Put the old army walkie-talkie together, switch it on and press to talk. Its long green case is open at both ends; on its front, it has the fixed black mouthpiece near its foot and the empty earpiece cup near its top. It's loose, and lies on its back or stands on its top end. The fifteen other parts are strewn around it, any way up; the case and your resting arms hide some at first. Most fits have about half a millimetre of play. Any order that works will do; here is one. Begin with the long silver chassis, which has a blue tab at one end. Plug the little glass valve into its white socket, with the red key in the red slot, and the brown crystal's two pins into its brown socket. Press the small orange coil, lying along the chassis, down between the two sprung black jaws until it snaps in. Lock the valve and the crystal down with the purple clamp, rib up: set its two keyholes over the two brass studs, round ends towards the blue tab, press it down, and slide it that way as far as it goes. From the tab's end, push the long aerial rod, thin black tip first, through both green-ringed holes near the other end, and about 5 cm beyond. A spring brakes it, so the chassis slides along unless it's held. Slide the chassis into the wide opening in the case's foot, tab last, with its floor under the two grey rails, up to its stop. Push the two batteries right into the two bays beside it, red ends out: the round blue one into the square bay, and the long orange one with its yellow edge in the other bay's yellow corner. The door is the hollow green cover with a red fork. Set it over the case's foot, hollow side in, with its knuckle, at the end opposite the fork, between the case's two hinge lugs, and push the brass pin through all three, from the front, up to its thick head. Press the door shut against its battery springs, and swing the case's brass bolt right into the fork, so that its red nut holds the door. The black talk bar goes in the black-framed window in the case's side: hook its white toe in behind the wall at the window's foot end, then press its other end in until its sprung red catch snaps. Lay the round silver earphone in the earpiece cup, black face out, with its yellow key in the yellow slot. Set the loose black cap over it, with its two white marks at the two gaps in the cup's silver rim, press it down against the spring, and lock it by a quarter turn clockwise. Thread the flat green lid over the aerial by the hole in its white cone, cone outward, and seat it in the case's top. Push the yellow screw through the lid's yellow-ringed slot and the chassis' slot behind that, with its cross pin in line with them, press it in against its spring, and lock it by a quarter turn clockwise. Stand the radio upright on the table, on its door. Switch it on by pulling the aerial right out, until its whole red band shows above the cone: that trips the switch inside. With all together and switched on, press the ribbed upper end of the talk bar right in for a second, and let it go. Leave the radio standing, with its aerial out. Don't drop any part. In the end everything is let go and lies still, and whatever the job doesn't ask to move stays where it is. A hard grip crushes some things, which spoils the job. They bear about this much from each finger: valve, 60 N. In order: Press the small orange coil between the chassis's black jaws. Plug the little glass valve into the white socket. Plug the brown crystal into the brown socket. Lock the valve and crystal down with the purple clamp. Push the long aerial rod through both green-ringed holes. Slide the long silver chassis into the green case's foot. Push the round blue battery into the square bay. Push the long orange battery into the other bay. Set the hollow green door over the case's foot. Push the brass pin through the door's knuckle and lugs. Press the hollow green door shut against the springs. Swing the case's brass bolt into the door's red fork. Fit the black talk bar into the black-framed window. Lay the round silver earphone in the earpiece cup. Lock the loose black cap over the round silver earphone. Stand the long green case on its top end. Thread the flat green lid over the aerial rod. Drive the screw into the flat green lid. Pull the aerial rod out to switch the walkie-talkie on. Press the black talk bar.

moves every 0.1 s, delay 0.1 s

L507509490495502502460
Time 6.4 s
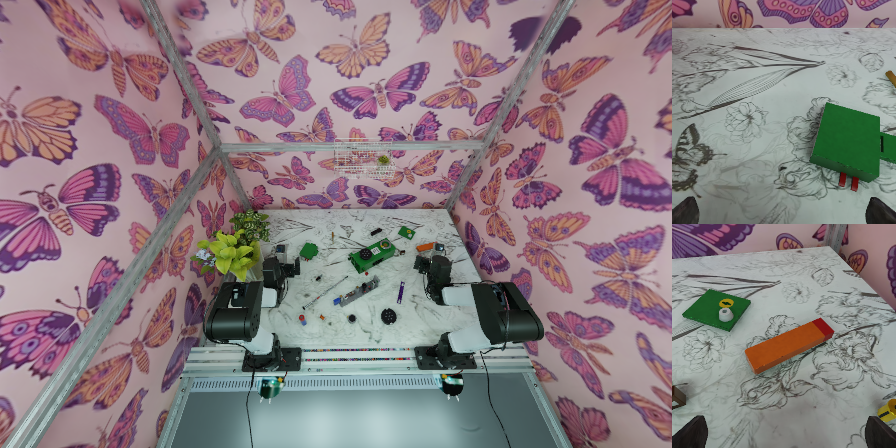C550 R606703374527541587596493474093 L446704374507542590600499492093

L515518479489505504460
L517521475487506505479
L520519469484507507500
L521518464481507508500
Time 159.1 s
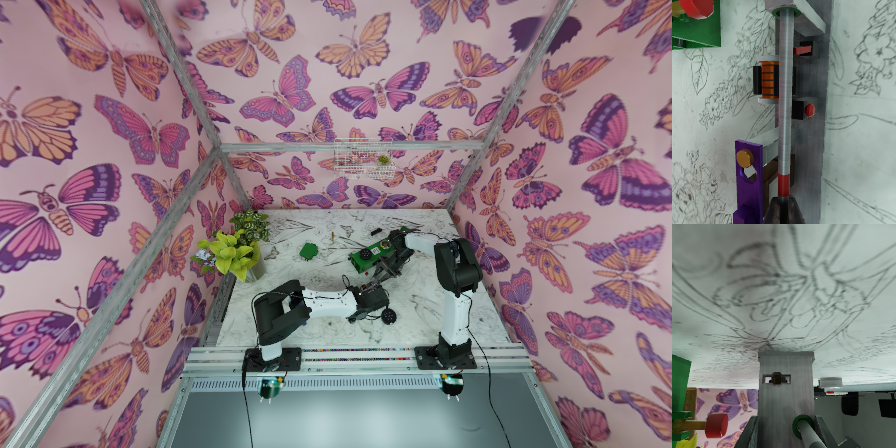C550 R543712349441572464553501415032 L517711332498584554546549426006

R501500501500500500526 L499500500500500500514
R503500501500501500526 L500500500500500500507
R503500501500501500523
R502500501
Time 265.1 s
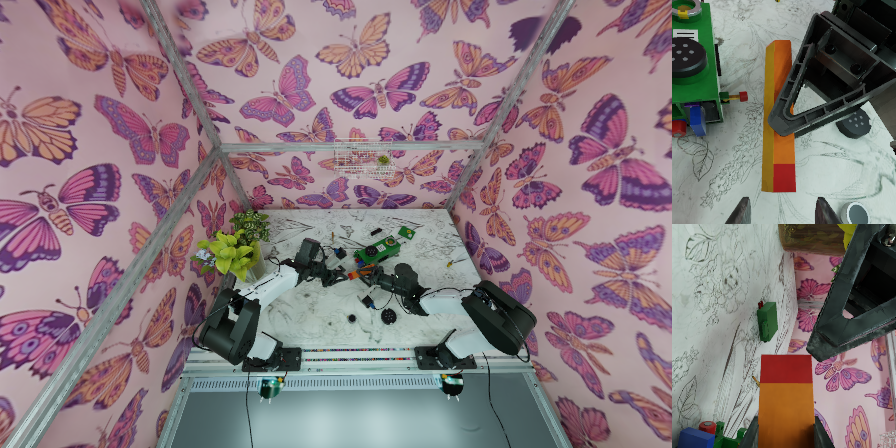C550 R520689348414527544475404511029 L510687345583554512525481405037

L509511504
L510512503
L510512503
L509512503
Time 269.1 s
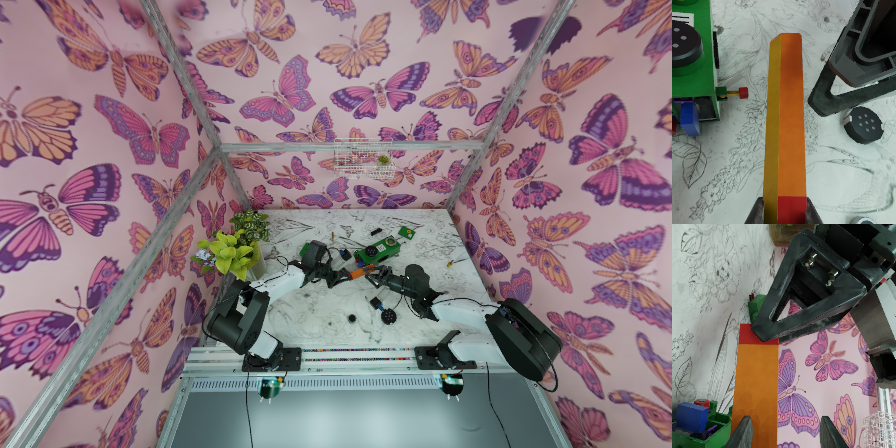C550 R527683345415524546477403508040 L513692346582556512528479406021

R503514494497499498500 L502496500
R503514494497499498500 L502496500
R503511496497499498500 L502496500
R501507498 L502496500
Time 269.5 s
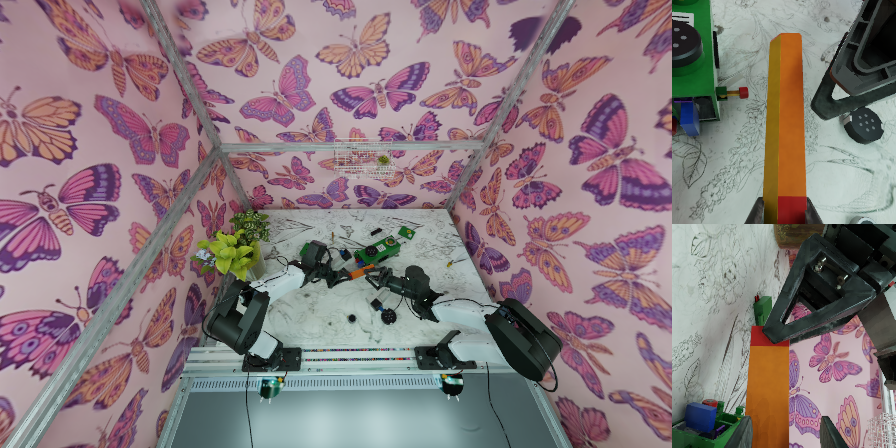C550 R527686344415526545476403510040 L513692346582556512528479406021

R501504499 L502496500
R500504499 L502496500
R500504499 L501497500
R500504499 L501498500
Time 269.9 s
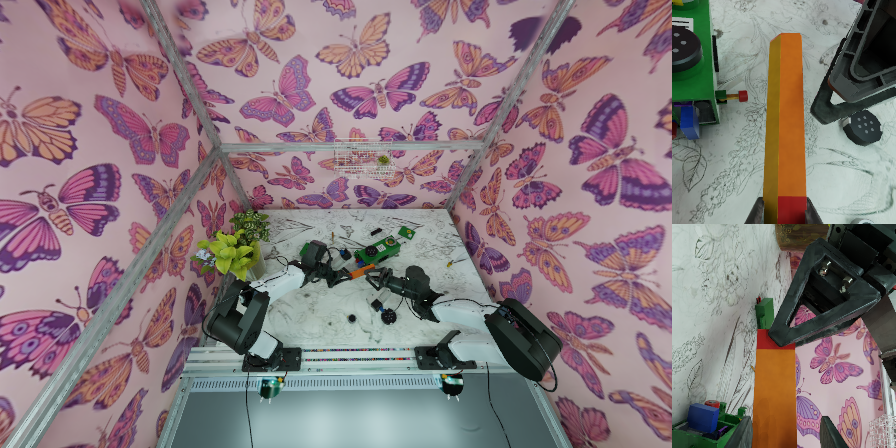C550 R527686344414526545476403510040 L513691346582555512527479406021

R501504499
R501503500
R500502500
hold
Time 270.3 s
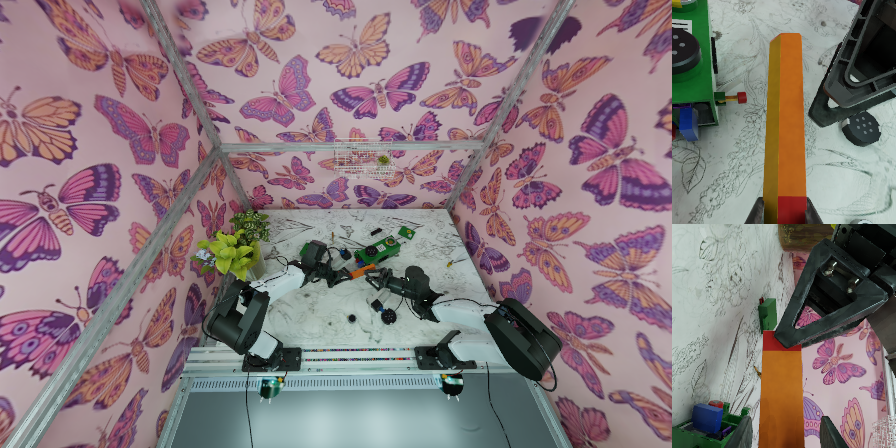C550 R528687344415527544475404511040 L513691346583555512527479406021

hold
hold
hold
L490508508503497504490
L479516516505493508490
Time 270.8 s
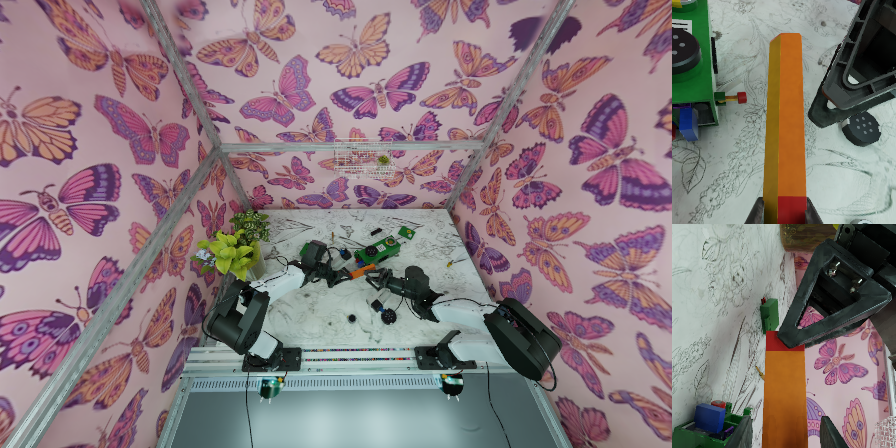C550 R528687344415527544475404511040 L513691346583555512527480406021

L473521520506491511490
L469528522506489514490
L467534521505489516490
L469536519504490515490
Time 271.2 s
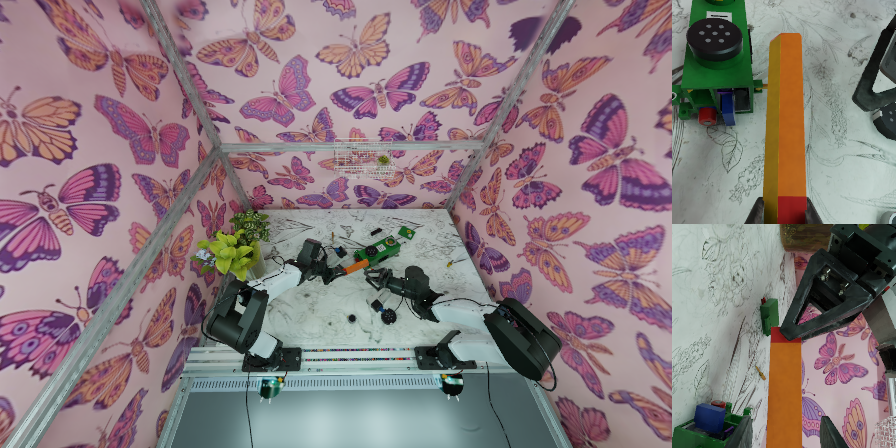C550 R528687344415527544475404511040 L506694353577560523537489408021

L473538520504490515490
L478537519504491514490
L482532518504492512490
L488528517503493510490
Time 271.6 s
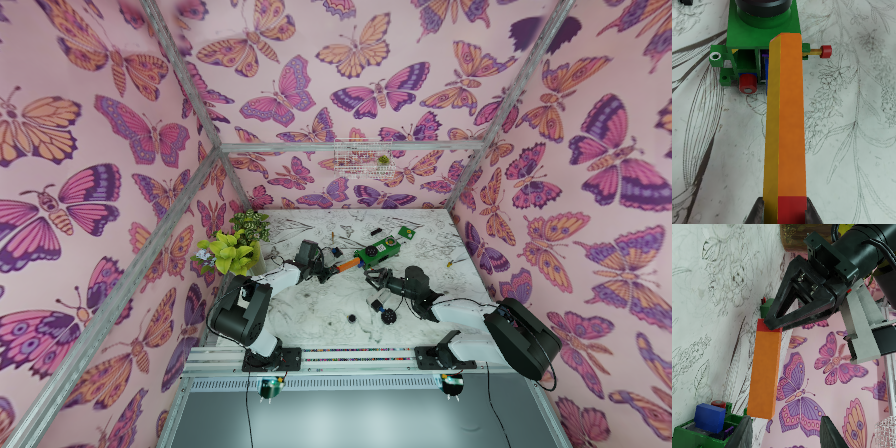C550 R528687344415528544475404511040 L500702359568567531545497411021

L492525515502494509490
L496523512502495508490
L497518511502495506490
L501512510502496505490
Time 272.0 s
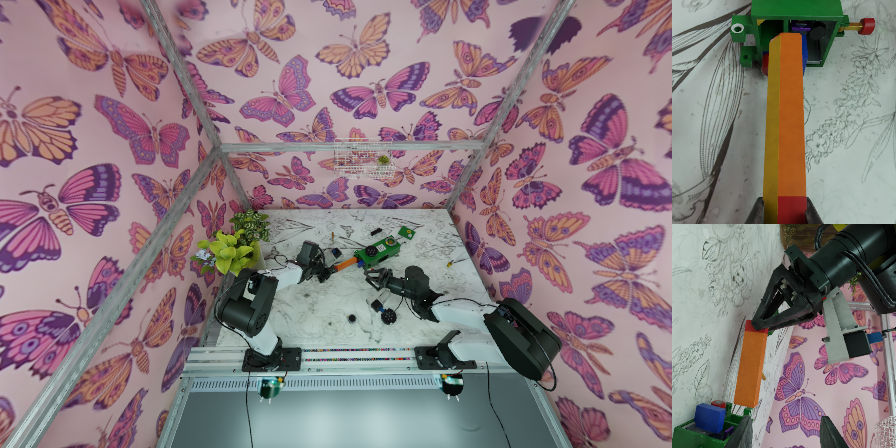C550 R528687344415528544475404511041 L498708362562570535549501413021

L504509508501497504490
L506508507500498503490
L507507509500498502490
L506506508500498502490
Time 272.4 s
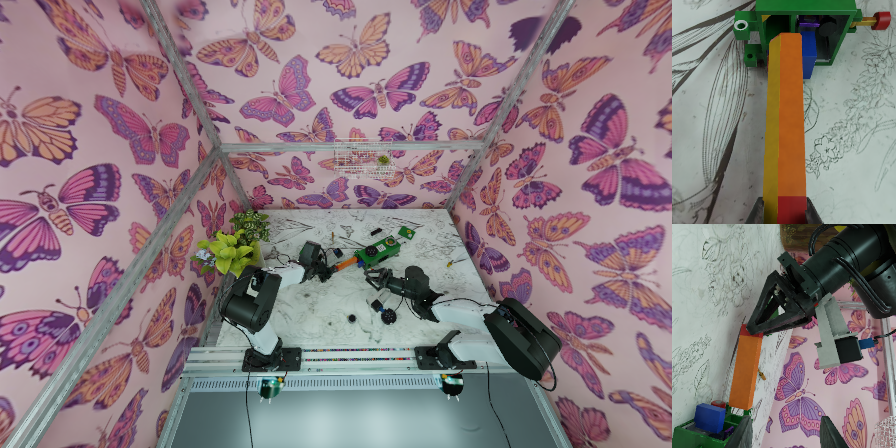C550 R528687344415528544475404511041 L500709364562570536549502413021

L504505506500497502490
L502505504500497502490
L501505504500497502490
L500505503500498502490
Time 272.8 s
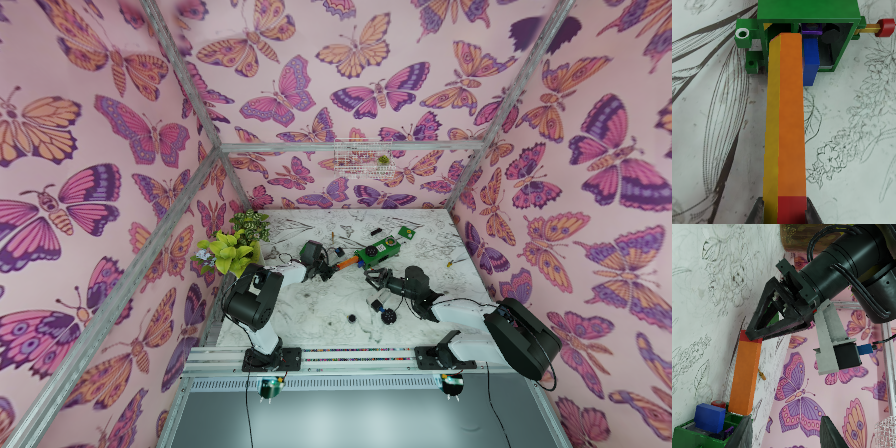C550 R528687344415528544475404511041 L501709365562570537549503413021

L500506503499498503490
L500505502499498502490
L500503502
L499502500
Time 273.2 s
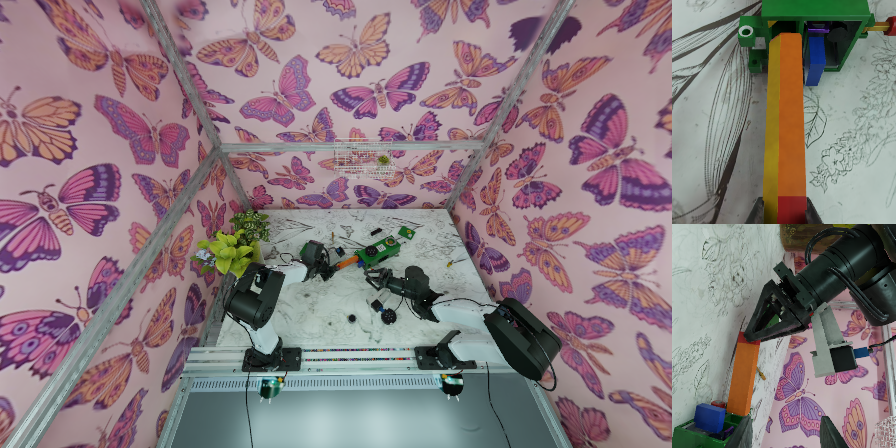C550 R528687344415527544475404511041 L501710365560571538550503414021

hold
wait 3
L503500500498501499490
L506500500496501498490
L506500500496501498490
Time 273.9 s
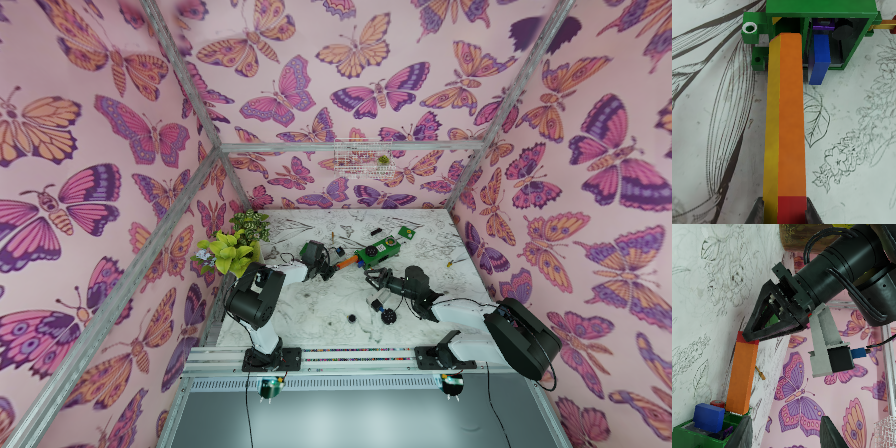C550 R528687344415527544475404511041 L501710366559571538551503414021

L504500497497501498490
L502501495497501499490
L502501494497501499490
L502501494497501499490
